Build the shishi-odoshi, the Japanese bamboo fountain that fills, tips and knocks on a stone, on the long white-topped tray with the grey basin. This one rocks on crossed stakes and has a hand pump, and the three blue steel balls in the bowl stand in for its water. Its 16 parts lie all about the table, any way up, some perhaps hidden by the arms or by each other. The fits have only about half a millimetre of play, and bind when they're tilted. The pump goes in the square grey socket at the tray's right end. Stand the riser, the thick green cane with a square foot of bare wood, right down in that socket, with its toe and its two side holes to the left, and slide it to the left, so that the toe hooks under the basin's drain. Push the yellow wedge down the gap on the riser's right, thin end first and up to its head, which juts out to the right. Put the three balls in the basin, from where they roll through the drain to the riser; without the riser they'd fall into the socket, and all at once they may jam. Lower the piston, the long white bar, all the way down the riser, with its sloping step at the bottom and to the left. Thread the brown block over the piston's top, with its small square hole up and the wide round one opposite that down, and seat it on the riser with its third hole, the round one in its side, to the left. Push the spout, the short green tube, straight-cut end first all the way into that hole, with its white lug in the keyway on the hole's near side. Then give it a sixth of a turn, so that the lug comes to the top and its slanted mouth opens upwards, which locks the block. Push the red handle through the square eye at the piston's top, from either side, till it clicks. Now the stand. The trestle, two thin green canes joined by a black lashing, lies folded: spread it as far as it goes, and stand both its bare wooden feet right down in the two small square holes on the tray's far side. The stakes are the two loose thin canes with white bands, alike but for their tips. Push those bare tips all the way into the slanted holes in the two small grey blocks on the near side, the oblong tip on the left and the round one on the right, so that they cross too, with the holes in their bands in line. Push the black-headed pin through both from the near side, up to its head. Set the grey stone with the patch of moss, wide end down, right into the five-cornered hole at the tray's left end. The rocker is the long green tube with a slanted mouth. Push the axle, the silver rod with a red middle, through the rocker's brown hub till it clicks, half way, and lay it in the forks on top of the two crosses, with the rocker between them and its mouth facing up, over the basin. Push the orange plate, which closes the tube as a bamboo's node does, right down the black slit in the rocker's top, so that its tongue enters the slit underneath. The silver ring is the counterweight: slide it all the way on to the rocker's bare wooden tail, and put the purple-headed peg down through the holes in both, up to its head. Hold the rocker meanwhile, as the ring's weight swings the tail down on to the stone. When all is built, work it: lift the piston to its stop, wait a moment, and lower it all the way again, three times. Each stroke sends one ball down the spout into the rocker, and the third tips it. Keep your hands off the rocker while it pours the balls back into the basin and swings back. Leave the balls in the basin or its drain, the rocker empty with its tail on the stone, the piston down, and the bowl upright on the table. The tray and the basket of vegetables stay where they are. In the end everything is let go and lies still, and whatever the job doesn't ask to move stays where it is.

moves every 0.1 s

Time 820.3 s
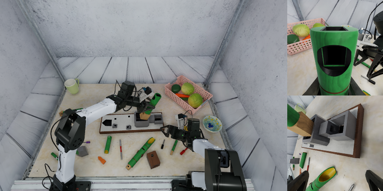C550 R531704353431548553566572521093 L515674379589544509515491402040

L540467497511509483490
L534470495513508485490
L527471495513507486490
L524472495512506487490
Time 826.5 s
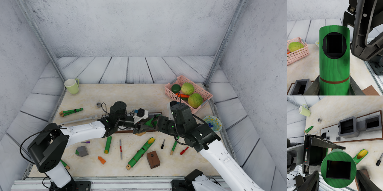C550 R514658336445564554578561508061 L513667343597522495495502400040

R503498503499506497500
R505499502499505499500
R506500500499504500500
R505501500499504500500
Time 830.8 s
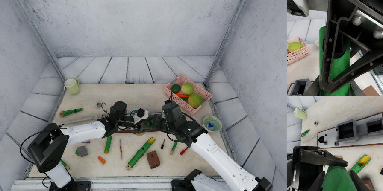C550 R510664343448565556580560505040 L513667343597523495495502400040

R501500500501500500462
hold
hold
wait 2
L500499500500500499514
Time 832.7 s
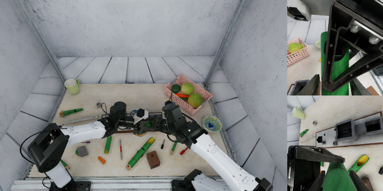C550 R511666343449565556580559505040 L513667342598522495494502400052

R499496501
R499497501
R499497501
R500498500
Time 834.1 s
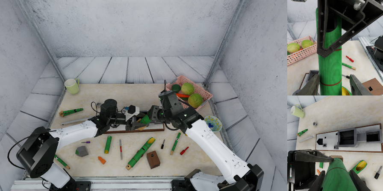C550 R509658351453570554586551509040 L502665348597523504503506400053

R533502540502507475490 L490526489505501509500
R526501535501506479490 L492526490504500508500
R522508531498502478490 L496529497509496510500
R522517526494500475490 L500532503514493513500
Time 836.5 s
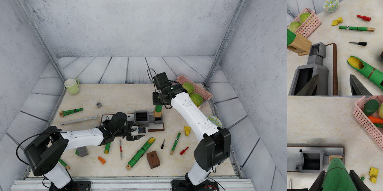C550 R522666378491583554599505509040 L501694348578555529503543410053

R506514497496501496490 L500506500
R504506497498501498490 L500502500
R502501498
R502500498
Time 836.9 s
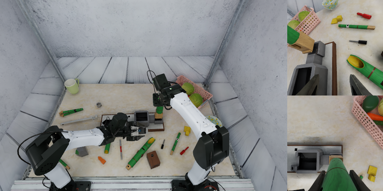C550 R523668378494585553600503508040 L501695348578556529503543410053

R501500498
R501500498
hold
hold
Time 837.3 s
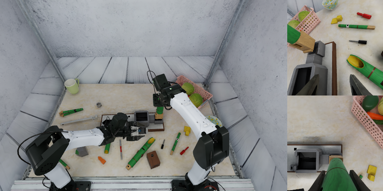C550 R523669377494585552600502508040 L501695348578556529503543410053

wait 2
R499498500
R498499500500498500490
R497500500501497501490
R497500501501497501490
R497499501
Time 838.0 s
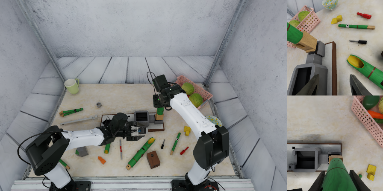C550 R524670377495586551600501508040 L501695348578556529503543410053

R496495502502498502490
R495494502502498502490
R495496502502498502490
R495498502502498502490
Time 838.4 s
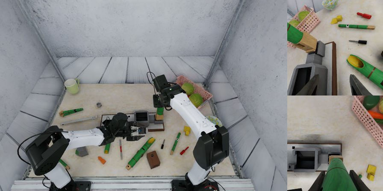C550 R524670377494586551600501509040 L501695348578556529503543410053

R496501502
R497504501
R497505500
R497503501
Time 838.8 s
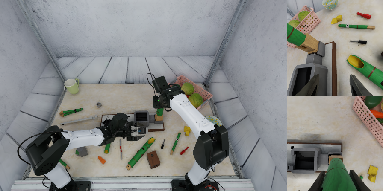C550 R523672377494586551600501509040 L501695348578556529503543410053

R497501501
R497501502
R497501502
R497501502
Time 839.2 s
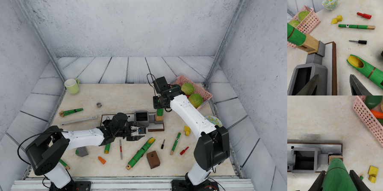C550 R523672377493585552600502510040 L501695348578556529503543410053

R497502502
R497502502
R497503502
R497503502500500501490
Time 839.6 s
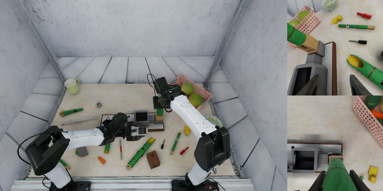C550 R524672377493585552599502510040 L501695348578556529503543410053

R497503502
R497503502
R497503502
R498504501
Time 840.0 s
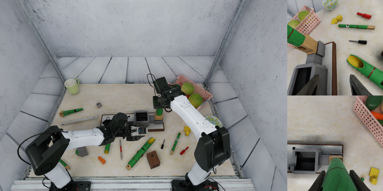C550 R523672377492584553599503510040 L501695348578556529503543410053

R499504500
R499504499
R500503499
R500503499
R501503499
R500503499
R501503499
R501503499
R501503499
R500502499
R500502499
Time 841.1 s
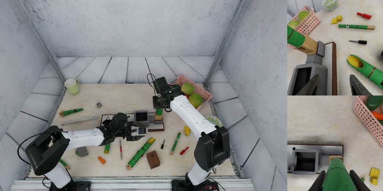C550 R523673378492585553599503510040 L501695348578556529503543410053

R500502499
R501502499
R501502499
R501495499
R500488499
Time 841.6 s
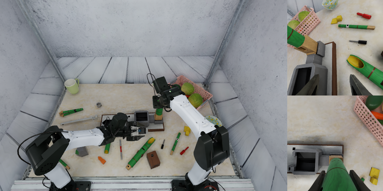C550 R523672378493585552599503510040 L501695348578556529503543410053

R500486499
R501484498
R502484496
R501483497504499501490
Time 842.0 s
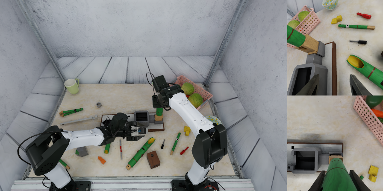C550 R523673378494587549600502509040 L501695348578556529503543410053

R500485498504499501490
R501486499504499501490
R501488499504499501490
R501491499504499501490
R501494499504499501490
R501497499504499501490
R501498499504499501490
R500500499504499501490
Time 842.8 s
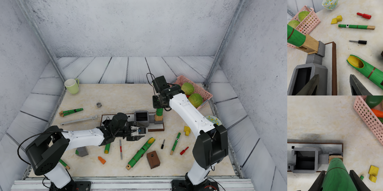C550 R523673377493586550600502509040 L501695348578556529503543410053

R500500500503499501490
R500500500503499501490
hold
R499501500
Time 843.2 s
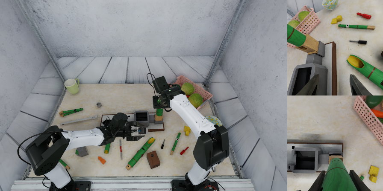C550 R523673377493586551600502509040 L501695348578556529503543410053

R499502500
R500502500501499500490
R500502501
R500502501
R500502501
R499502501
R499502500
R499502500
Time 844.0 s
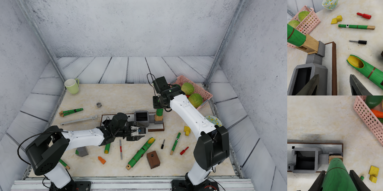C550 R523673377493586551600503509040 L501695348578556529503543410053

R500502501
R500502501
R500502501
R499502501
R499502500
R500502501
R500502501
R500495501
R499488501502499500490
R499486501
R499483501
R500483502
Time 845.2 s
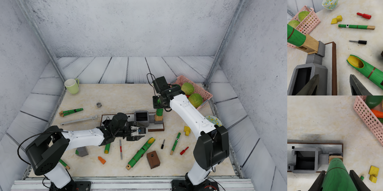C550 R523673377493586551600502509040 L501695348578556529503543410053

R500483503
R500485502
R500486502
R500488501
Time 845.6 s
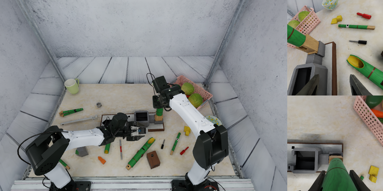C550 R523673377493586550600502509040 L501695348578556529503543410053

R500491501503500501490
R500494501503500501490
R500497502
R500498502
R500500502
R500500502
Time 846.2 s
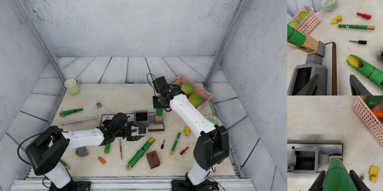C550 R523673377493586551600502509040 L501695348578556529503543410053

R499500502
R499501502
R499501502
R500502502
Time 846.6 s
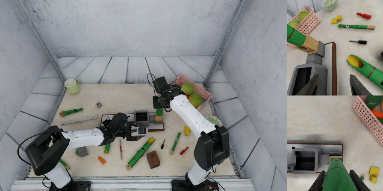C550 R523673377493585552600503509040 L501695348578556529503543410053

R500502502500499500490
R500502501
R499502501
R499502501
R499502501
R499502501
R499502501
R500502501
R500502501
R499502501
R499502501
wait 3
R500500500
R500499500
R500497500
R500496499
R500492499
R500489500
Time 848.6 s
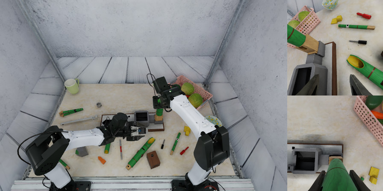C550 R523673377493585552599502510040 L501695348578556529503543410053

R500484500
R501480499501500500490
R501476499
R501473498503500501490
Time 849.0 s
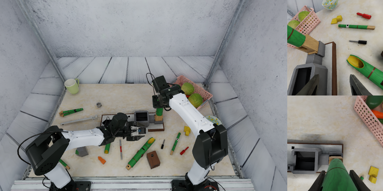C550 R523673378493586550599502510040 L501695348578556529503543410053

R501473498503500501490
R501473498504500501490
R501474499505500502490
R501475500505500502490
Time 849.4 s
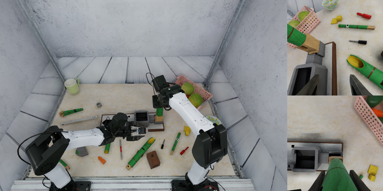C550 R523672377494587549599502510040 L501695348578556529503543410053

R501475501505500502490
R500474501506500502490
R500476501505500502490
R501482500504500501490
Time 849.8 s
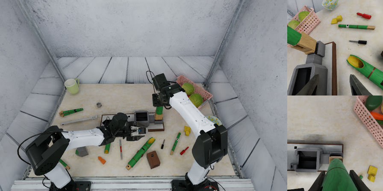C550 R522669378493586551599502510040 L501695348578556529503543410053

R502487498503500501490
R502491497
R502494498
R501498500
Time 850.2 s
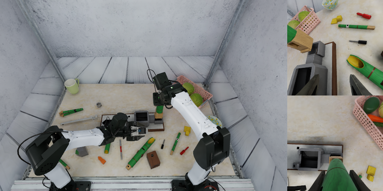C550 R523666377492585553599503511040 L501695348578556529503543410053

hold
R500503501
R500503501
R500503501
R500503501
R500503501
R500503501
R500502501
R500502501
R500506501
R500509502501501499490
R499512502
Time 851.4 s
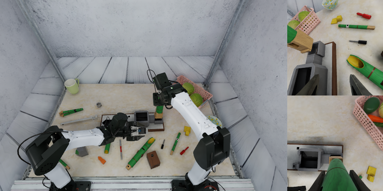C550 R523667377492585553599503511040 L501695348578556529503543410053

R499512501
R500506502
R500501503
R500499502
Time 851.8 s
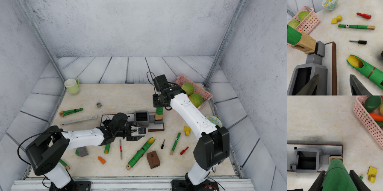C550 R523669378492585552599502511040 L501695348578556529503543410053

hold
R500501500
R501503500
R501506500
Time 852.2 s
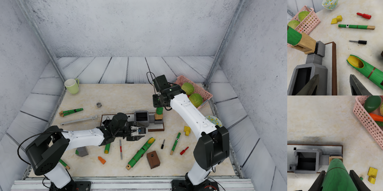C550 R523670378493585553599502510040 L501695348578556529503543410053

R500506500
R500506500
R500505500
R500503501
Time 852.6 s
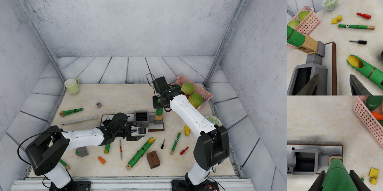C550 R523673378493585553599502510040 L501695348578556529503543410053

R500503500
hold
hold
R501498499
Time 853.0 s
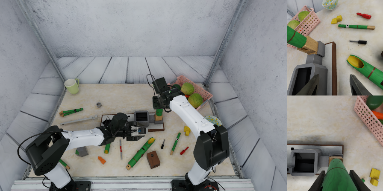C550 R523674378493585553599502510040 L501695348578556529503543410053

R501498499
R501499498
R501498498
R501498499
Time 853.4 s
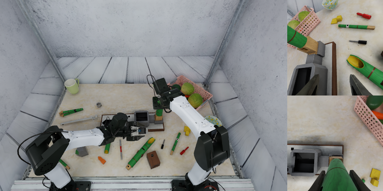C550 R523674378493584553599502510040 L501695348578556529503543410053

hold
hold
hold
hold
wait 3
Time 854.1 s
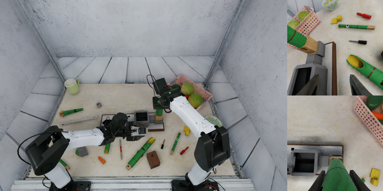C550 R523674378493584554599502510040 L501695348578556529503543410053

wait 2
R500503499
R500505499
R500507498499500499490
R500509498
R500513499
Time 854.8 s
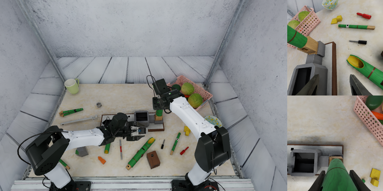C550 R523675377493584554599502510040 L501695348578556529503543410053

R500517499
R500520499
R500522499
R500523499
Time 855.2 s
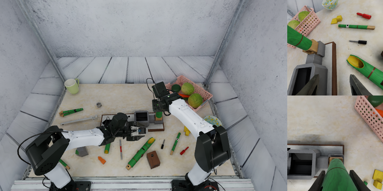C550 R523680377493584554600502509040 L501695348578556529503543410053

R501524499
R501521499
R500519499
R501521497496499499490
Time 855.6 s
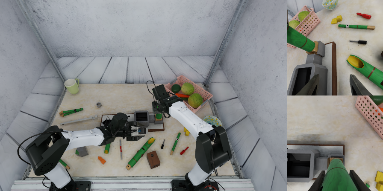C550 R523682377493583555600502510040 L501695348578556529503543410053

R501525495493500498490
R501527494492499498490
R501528494492499498490
R502528494492499498490
R501528494492499498490
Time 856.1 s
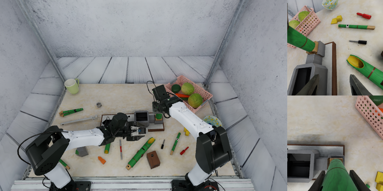C550 R523682377493583556600502510040 L501695348578556529503543410053

R494518497494498501490
R487509500497496504490
R484508499497495506490
R479508499497494508490
R480508499497494507490
R479508499497496507490
R478508499497497507490
R477508499497498507490
R476508499497499507490
R477508499497498508490
